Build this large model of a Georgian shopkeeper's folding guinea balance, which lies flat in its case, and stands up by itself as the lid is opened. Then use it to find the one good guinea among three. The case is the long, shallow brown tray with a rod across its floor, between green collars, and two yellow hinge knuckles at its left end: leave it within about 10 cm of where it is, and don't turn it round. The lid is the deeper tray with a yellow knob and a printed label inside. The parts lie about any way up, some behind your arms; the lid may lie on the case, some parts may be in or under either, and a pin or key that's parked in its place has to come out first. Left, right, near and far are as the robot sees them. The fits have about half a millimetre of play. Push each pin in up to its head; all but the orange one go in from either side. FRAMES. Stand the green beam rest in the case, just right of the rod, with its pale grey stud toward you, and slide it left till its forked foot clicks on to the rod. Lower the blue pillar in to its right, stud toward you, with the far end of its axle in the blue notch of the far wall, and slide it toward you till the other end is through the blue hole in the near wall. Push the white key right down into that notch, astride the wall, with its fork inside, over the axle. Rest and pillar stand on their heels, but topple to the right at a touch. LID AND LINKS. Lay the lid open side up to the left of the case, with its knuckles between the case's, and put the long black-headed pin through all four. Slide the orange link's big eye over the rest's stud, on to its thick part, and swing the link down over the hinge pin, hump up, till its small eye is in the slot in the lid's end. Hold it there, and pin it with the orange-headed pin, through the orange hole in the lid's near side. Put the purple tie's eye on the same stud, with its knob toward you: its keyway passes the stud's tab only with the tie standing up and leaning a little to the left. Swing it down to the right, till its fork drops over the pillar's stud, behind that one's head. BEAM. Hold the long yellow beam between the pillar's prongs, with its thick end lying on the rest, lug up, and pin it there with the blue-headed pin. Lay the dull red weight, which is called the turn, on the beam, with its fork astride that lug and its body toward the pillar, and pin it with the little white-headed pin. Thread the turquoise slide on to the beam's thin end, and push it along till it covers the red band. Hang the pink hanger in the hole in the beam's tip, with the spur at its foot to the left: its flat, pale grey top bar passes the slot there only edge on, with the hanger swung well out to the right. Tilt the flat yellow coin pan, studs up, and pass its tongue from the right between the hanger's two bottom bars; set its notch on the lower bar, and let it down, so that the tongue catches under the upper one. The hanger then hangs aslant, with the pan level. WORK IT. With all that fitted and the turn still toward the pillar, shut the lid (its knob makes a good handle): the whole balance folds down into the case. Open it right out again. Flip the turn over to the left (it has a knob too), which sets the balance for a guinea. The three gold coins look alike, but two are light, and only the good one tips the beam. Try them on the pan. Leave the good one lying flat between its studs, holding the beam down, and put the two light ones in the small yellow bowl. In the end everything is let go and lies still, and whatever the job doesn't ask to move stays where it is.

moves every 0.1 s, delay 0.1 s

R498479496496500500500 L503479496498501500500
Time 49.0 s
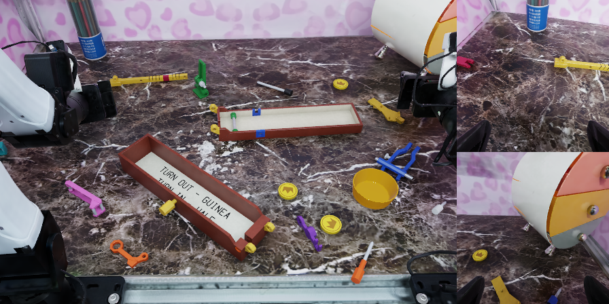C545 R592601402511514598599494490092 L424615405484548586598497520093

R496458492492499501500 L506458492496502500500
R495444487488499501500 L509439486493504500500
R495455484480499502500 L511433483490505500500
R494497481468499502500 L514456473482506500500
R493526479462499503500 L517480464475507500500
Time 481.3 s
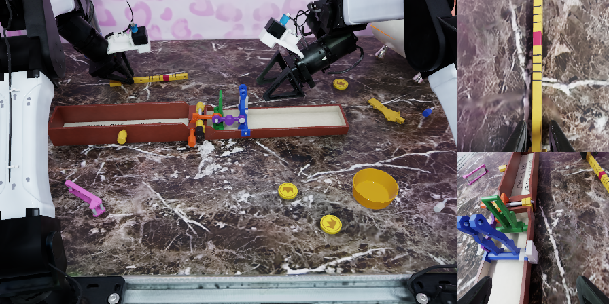C545 R513619415415549482493523597078 L438628442547586519508517402024

L500503500
L500503500
L500502500
L500502500499500500495
L500502500499500500495
L500504499499500500490
L500507496498500500491
L501508495497500500492
L501508495497500500494
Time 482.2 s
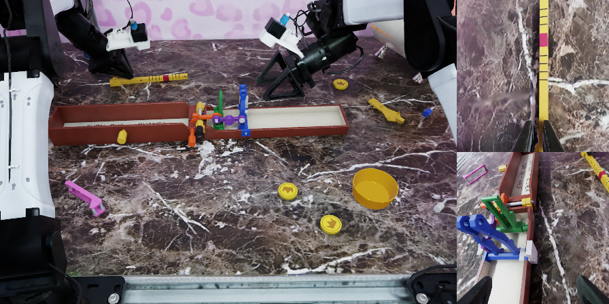C545 R513619415415549482493523597078 L438627443547586521508519402009

L501507496498500499495
L500506496
L500506496
L501506496
L500506497
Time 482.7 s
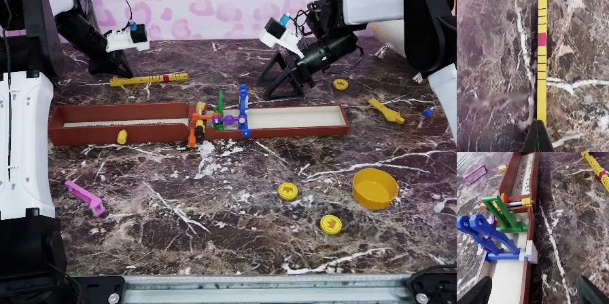C545 R513619415415549482493523597078 L438627443548585521509519402000

L500506497
L500506497
L500506496
L500506496
L500506496
L500506497
L500506497
L500506496
L500506496
L500506497
L500506496
L500506497
L500506496
L500506497498501502522
L500506497498501502522
L500507494496500501514
L501508491495500501500
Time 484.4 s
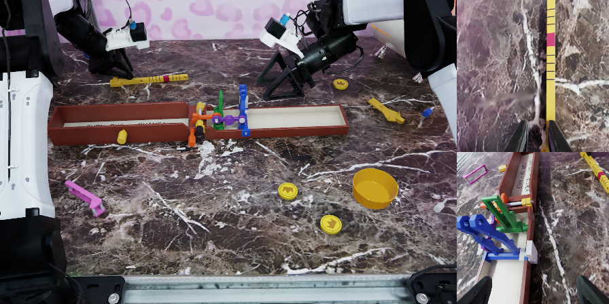C545 R513619415415549482493523597078 L438626444548585523509522403021

L501508491495500501500
L500508491495500501500
L495501490495500501500
L490493489495500501500
L487482487496500501500
L485471491
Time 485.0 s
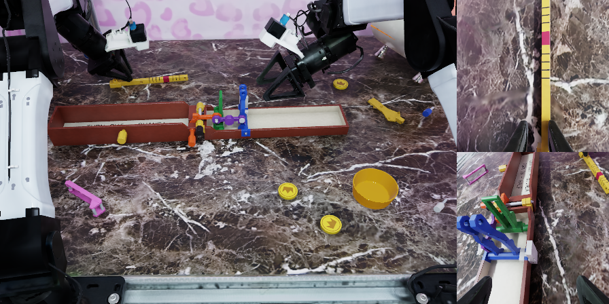C545 R513619415415549482493523597078 L437628439547587515508512401021

L485463493501500498507
L484460495501500497507
L485465494501500496500
L490473498502500497500
L493479497502500496513
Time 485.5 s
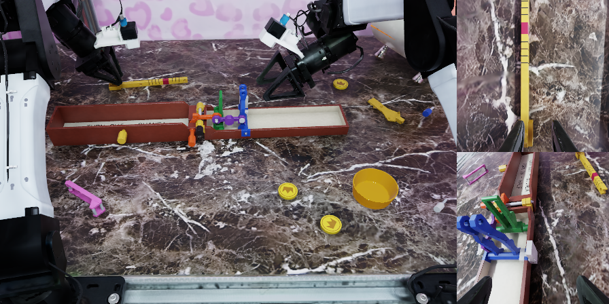C545 R513619415415549482493523597078 L433623432547588505508501400028

L494479500503500497513
L493478503505500497507
L492477505506499497500
L491477505506499497500
L492478506506499497500
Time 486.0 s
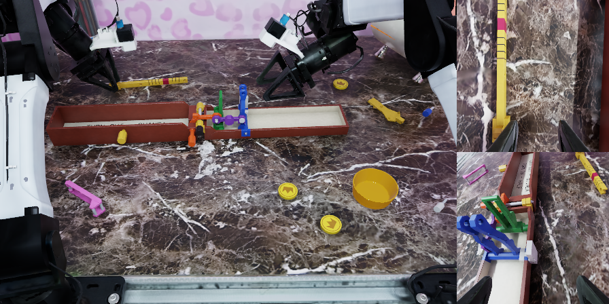C545 R513619415415549482493523597078 L433622427548587497508492401040

L492478506507499497500
L493480508507499497500
L494480510508499497500
L494480513510499498500
L495481514511499498500
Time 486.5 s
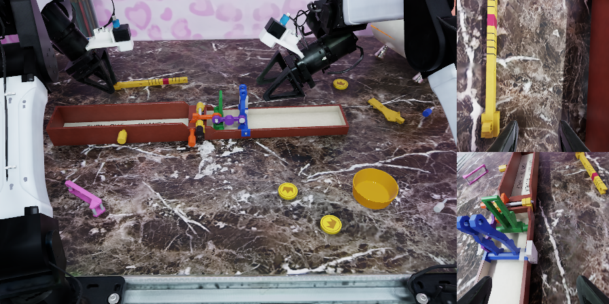C545 R513619415415549482493523597078 L432621425549587493508488401040

L495481515511499498500
L495480516511499498500
L495479517512499498500
L498481515510499498500
L501486509507500498500
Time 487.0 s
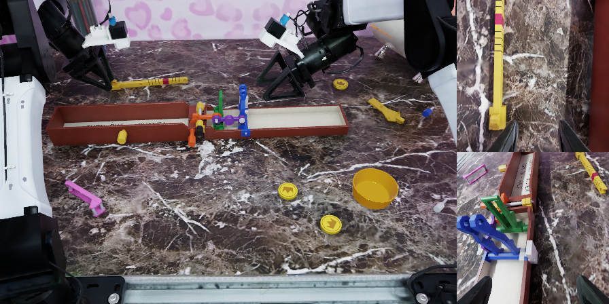C545 R513619415415549482493523597078 L430620427550587498509493401040

L502487506505500499500
L502489504504500500500
L501491503
L501495501
hold
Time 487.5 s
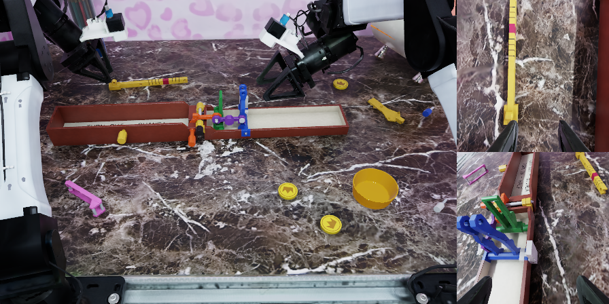C545 R513619415415549482493523597078 L430616429551586503509498400040

L501504498
L501504498
L501504498
L501504498
L501504498
L500503499
L500502499
hold
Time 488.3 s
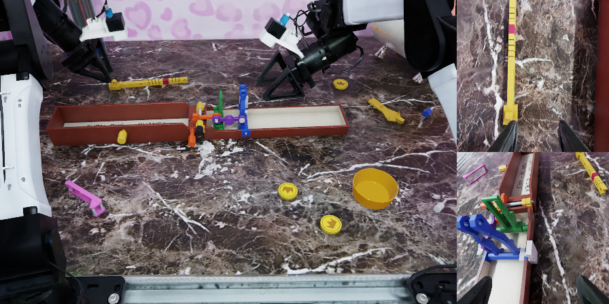C545 R513619415415549482493523597078 L430617428551586502509498400040

hold
L503502506504500501495
L506503512508500502495
L508501516511500503493
L507495518512501503495
L505492520513501503490
L502493518511500503491
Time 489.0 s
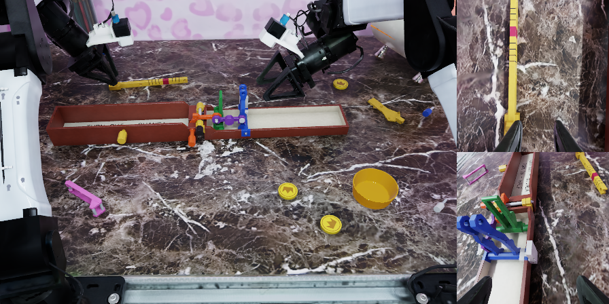C545 R513619415415549482493523597078 L433619431550586508508504400029

L502497515510500503494
L502497515510500503500
L503496515510500503500
L503494515510500503500
L501494512508500503500
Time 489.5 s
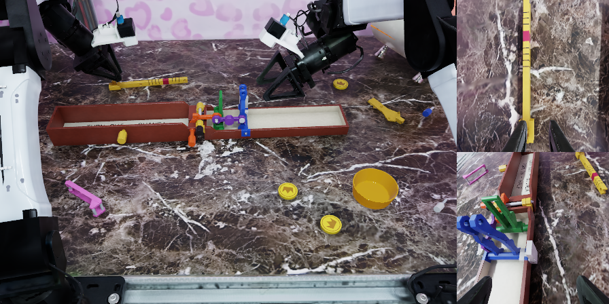C545 R513619415415549482493523597078 L435620434548586515508513401023

L500494509506500502500
L499494507504500502500
L498494505503499502500
L499495504503499502500
L499495504503500502500
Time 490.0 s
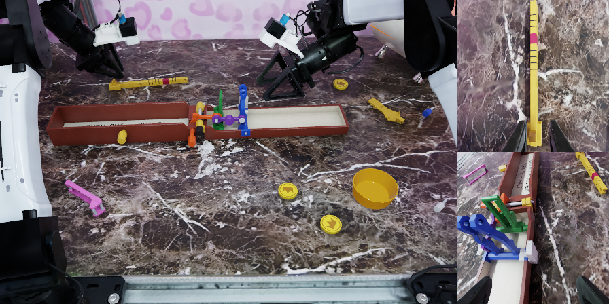C545 R513619415415549482493523597078 L435620436548586518508516402023

L499495503
L499496503
L499497502
L499498502
L500497502
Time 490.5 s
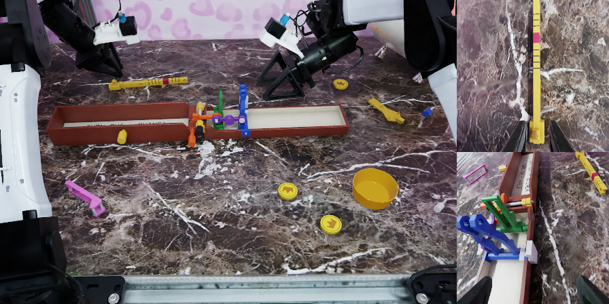C545 R513619415415549482493523597078 L434619436547586519508517402023

L500497501
L500498501
L500498501
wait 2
L502507501
L503514502499500499500
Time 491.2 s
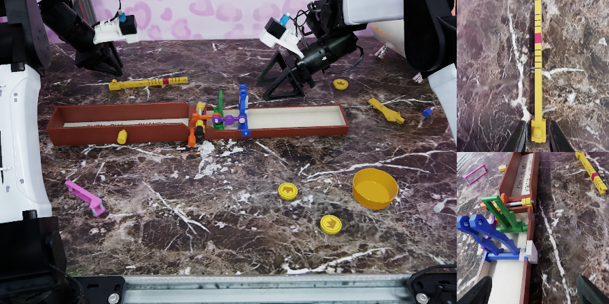C545 R513619415415549482493523597078 L434619437546586520508518402023

L503514501
L504520499
L505525499497499499500
L505526497496499499500
L506527496495499499500
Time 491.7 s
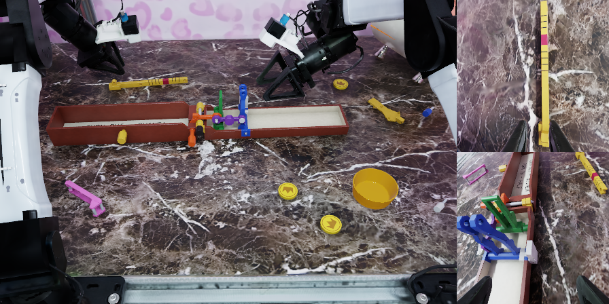C545 R513619415415549482493523597078 L436620438546586522507521403023

L505525497496499499500
L503525497495499499500
L503527495494498499500
L504528496494498499500
L504528495494498499500
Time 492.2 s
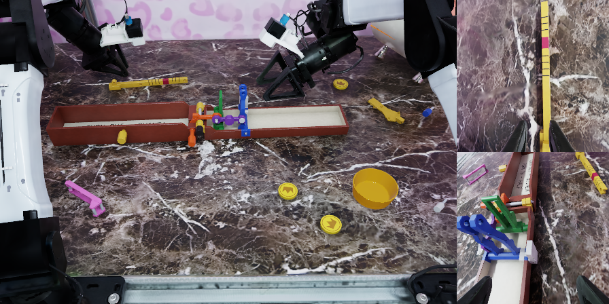C545 R513619415415549482493523597078 L437621439546586524507523403023

L504529494493499498500
L503530493493499498500
L502529493493499499500
L502529493493499499500
L502529492493499498500
L501529492492498498500
L501529491492498498500
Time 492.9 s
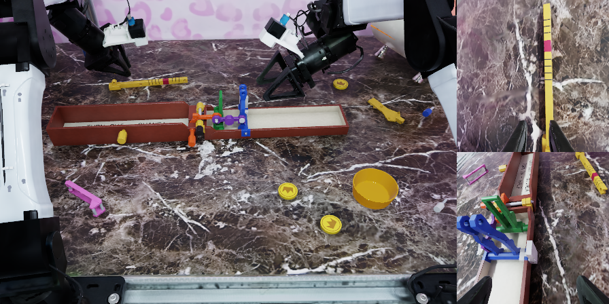C545 R513619415415549482493523597078 L438622440546585524507524403023

L501526492493499499500
L501519493495499499500
L500508498
hold
L499497502
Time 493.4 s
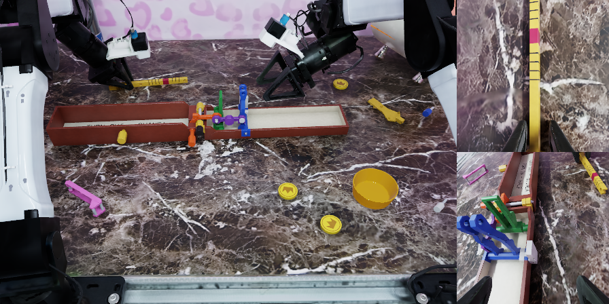C545 R513619415415549482493523597078 L438629438547586519508517402023

L500497502
L500497501
L500497501
L500498501
L500498501
L500498501
L500498501
L500498501
L500498500500500500495
L500498501500500500495
L500498501500500500490
L500498500500500500491
L500500498499500500493
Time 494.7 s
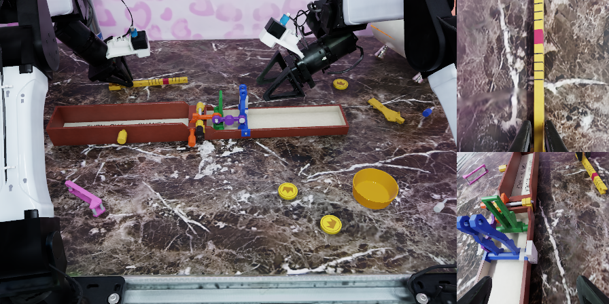C545 R513619415415549482493523597078 L438628439547586520508518402011

L500501498499500500495
L500501498499500500495
L500501498499500500495
L500501498499500500495
L500501498499500500505
L500501498
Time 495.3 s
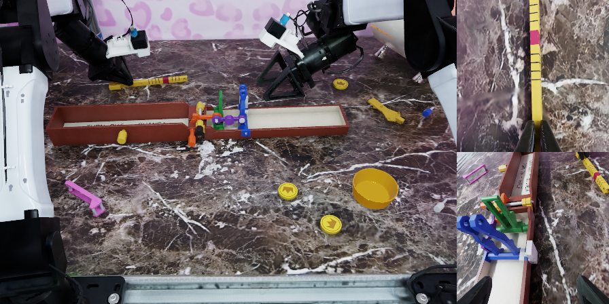C545 R513619415415549482493523597078 L438628438547586520508518402008

L500501498
L500501498
L500501498
hold
L500501498
hold
hold
L501501498
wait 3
R508496499500508499495 L498488498
R517492498499515498495 L496476498
R521488500500519497490 L498461497
R519479513505520498490 L503450501503501500500
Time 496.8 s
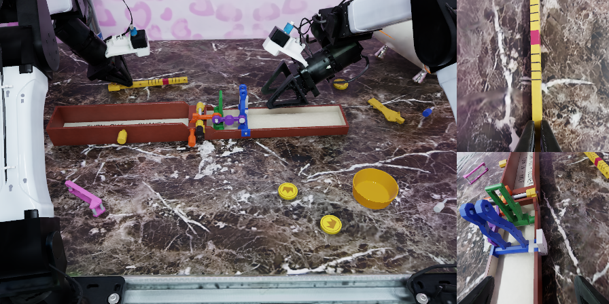C545 R517621410415550486503531595071 L438625436547587516508513401008

R512480518508516499491 L504454501504501500500
R512487515506516498495 L515459495504501500500
R515493512504517497500 L525463489504502500500
R517494510503517497500 L533463487505502500500
R517490512504517497495 L538462488506502500500
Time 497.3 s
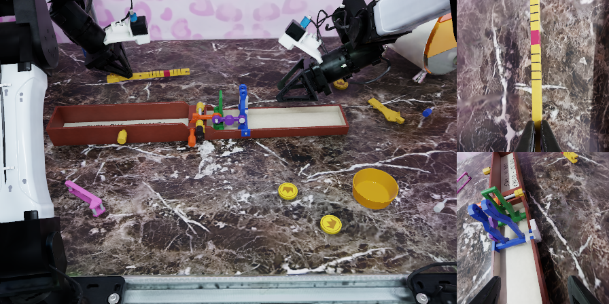C545 R523618410415553503522529593061 L444617430548587510507508401008

R516488513505516498495 L536465490506501500500
R514489512505515498493 L532468493507500500500
R514490511504515498490 L531469494507499500500
R515490511504515497490 L533469493507499500500
R515490510504515497494 L532469494507499500500
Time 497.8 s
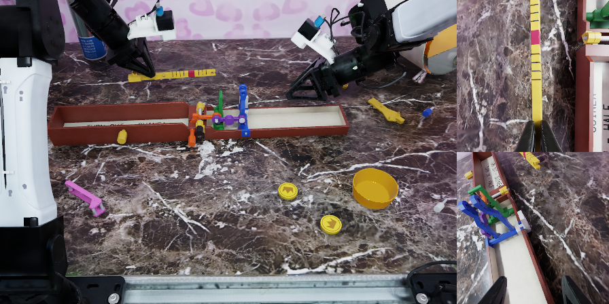C545 R529617411418556516537529588047 L459611421548588505504503400008

R518490511505517497500 L534468494507499499500
R520490510505518497500 L535469493507499499500
R521490511505519497500 L533470493507499499500
R520489512505518497495 L534470492507499498500
R518489513505517498495 L535469492507499498500
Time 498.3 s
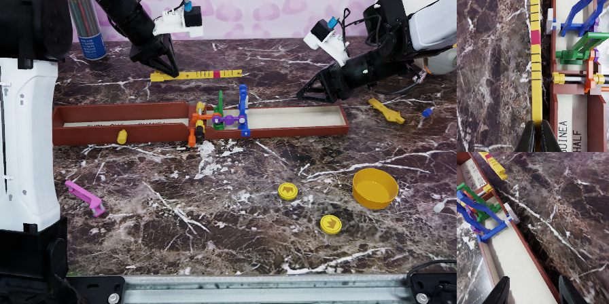C545 R535617410425559530553528580043 L473605412547588501501500400008

R517490512505516498493 L534470492506499498500
R517491511505516498490 L535470492506499498500
R518491510505516498490 L536470490505499497500
R517490511506516498493 L534470489505499497500
R520489511506517497500 L535469487505499497500
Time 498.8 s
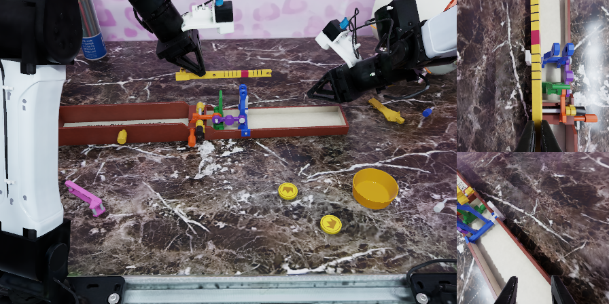C545 R541617409432562540566527570028 L487600405548588498499498400008

R522489511506519497500 L535469486505499497500
R523489511505520497500 L534469487505499497500
R527489511505523497500 L523473495505498497500
R531489511505525496500 L512476503506498497500
R533490509505527496500 L505477510508498497500
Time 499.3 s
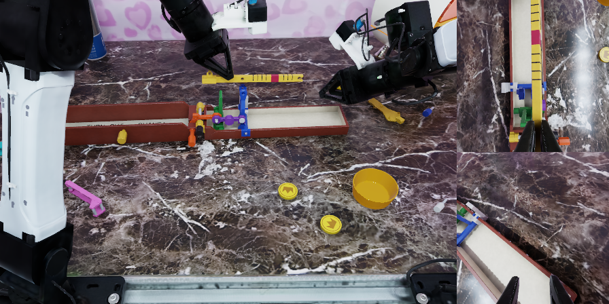C545 R548617409445565552580524555027 L498597396547588493497494400008

R533489509505528495500 L502478513509498496500
R534490510505529495500 L502479513509498496500
R535490510505530495500 L502480513509498496500
R537491510505531495500 L502480512509499496500
R537491508505531496500 L502483511508499497500
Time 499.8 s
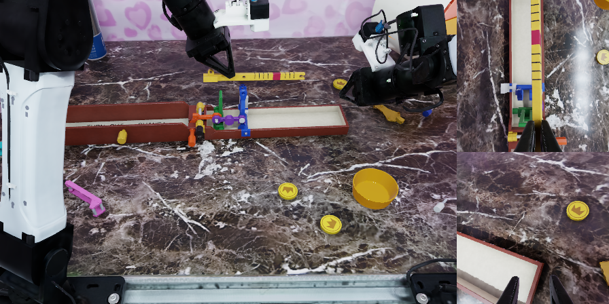C545 R560617408468569565595518527027 L498594397548588496499496400008

R536491507506530496500 L501490508505500498500
R535491506506530495500 L501498505
R535491506506530495500 L500503502
R536491506506530495500 L500504500
R537492504505530495500 L500504500
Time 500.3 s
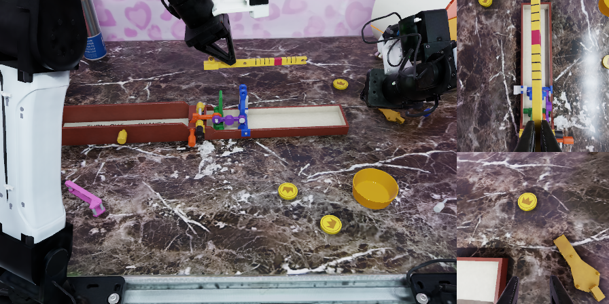C545 R572618407494571570599513496027 L498590399550587501499501400008

R538494502504530495500 L500504500
R539495500504531494500 L500504500
R540496499503531494500 L500504500
R540497500503531494500 L500504500
R540499500503531494500 L500504500
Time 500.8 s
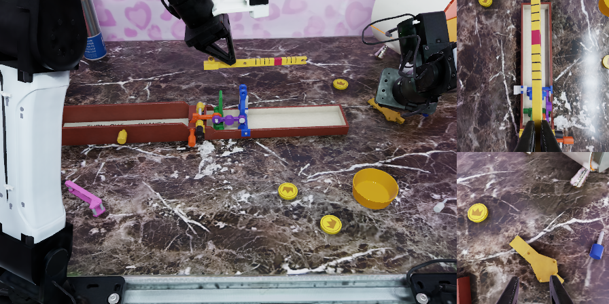C545 R584619405520572567593507465027 L498590399550587501499501400008

R538499501503530494500 L500504500
R535498501503528494500 L500504500
R531497502504524494500 L500504500
R528497502504521494500 L500503499
R524497502504518494500 L500502499
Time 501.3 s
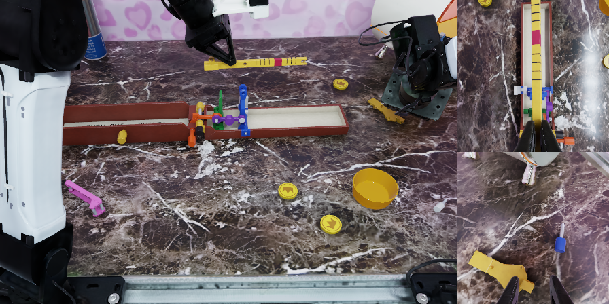C545 R593622403539572557581502442027 L498591400549587501499501400008

R521496502504516495500
R520495503504514495500
R519495503504514495500
R519496503504513495500
R516496503504511495500
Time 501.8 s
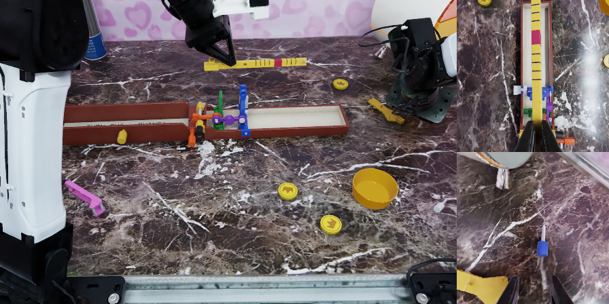C545 R597623402547571552574500433027 L498591400549587500499501400008

R514494503504509495500
R511493504504507495500
R510492505504506496500
R509493505504506496500
R509493505504505496500
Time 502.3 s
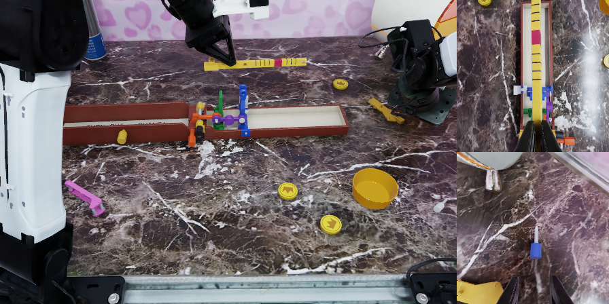C545 R598624402550571550571499430027 L498591400549587500499501400008

R507494504503504496500
R505495503503503497500
R503496504503502498500
R501497503
R500498502
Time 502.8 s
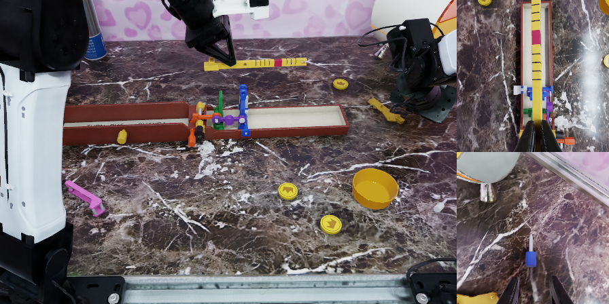C545 R601622403555567549568498427027 L498591400549587500499501400008

hold
hold
hold
R501507503499499501500
R503514505498498501500
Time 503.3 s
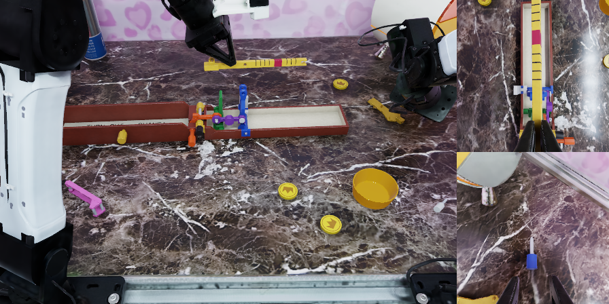C545 R601622403555567550568499427027 L498591400549587500499501400008

R504519507497498501500
R503519508497497502500
R500513508498496502500
R500509509500496502500
R499507509500496502500
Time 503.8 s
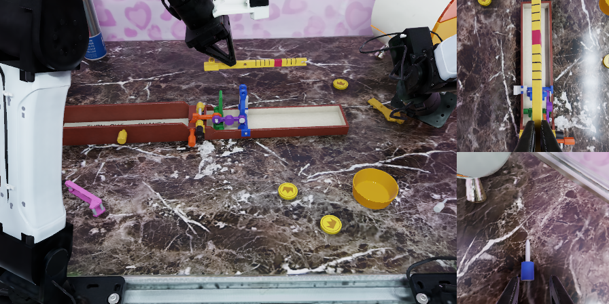C545 R604628405556568548567498426027 L498591400549587500499501400008

R499507507499496502500
R499507507499496501500
R500508507499496501500
R499507506499496501500
R499507505498496501500
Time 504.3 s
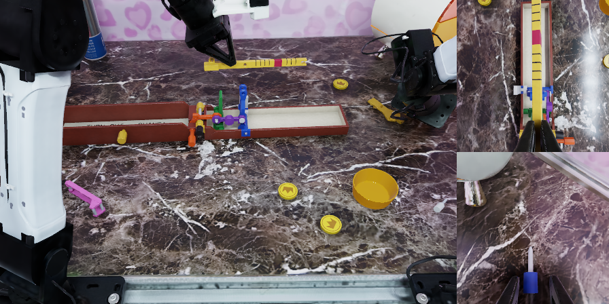C545 R605630407555568549567498426027 L498591400549587500499501400008

R499505505499496501500
R498505504499497502500
R498505502498497502500
R497504502498497502500
R496504501498497501500
